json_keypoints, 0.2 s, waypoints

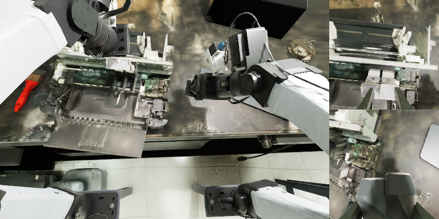R 312 -122 124, 38 41 -83, 16 -91 -37, 64. L 404 110 208, 52 -6 -85, -4 -100 4, 32. Camera 66 -4 568, 38 -2 -92, -4 -100 1
{"right": {"points": [267.0, -171.3, 224.4, 305.5, -84.3, 140.1, 318.7, -160.7, 108.8]}, "left": {"points": [341.6, 117.6, 309.9, 402.7, 84.6, 208.6, 404.9, 136.3, 206.4]}}

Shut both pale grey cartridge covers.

{"right": {"points": [298.9, -194.5, 234.6, 335.2, -120.1, 139.1, 334.0, -195.5, 113.2]}, "left": {"points": [357.1, 121.0, 279.7, 417.6, 86.5, 178.7, 425.1, 136.9, 178.8]}}
